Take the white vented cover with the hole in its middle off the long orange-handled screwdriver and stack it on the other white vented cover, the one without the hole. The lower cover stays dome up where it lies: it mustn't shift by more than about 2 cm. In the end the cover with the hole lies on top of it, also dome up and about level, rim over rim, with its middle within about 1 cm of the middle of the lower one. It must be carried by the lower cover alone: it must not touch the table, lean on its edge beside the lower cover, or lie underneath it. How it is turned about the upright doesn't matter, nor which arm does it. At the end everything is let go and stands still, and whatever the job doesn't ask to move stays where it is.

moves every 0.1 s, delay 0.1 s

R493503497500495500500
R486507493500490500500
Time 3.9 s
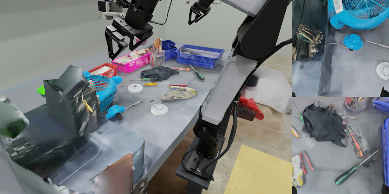C531 R557547514460589523553501585092 L477544383458587524551501586092

R474512488501483500500
R465516485501477501500
R462517482501473501500
R463518481501472500500
R462517480501471501500
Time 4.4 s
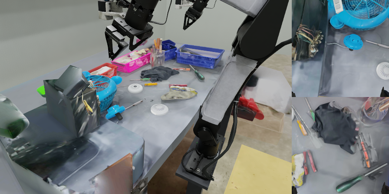C531 R547552510457589515534500594092 L477544383458587524551501586092

R462518479501471501500
R463518479501470501500
R463518479501470501500
R463518479501470502500
R462518479501470502500
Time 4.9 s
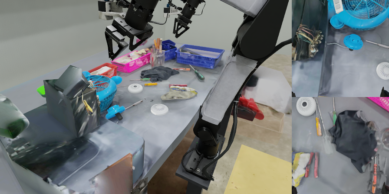C531 R534560504455589502503500600092 L477544383458587524551501586092

R462516478501470503500
R461514479501470504500
R460510480501470505500
R459508481502470506500
R459510480501469507500
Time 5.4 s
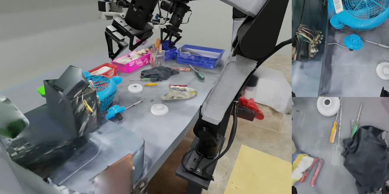C531 R520571496461591484466502594092 L477544383458587524551501586092

R460511480501469507500
R460512480501469507500
R461512480501469506500
R463514479501469505500
R464516480500469506500
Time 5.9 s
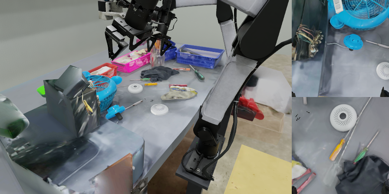C531 R507579491467590472438502578092 L477544383458587524551501586092

R465518480500470506500
R466519480500470506500
R467521479500469506500
R468523480499469507500
R477514485499477507500
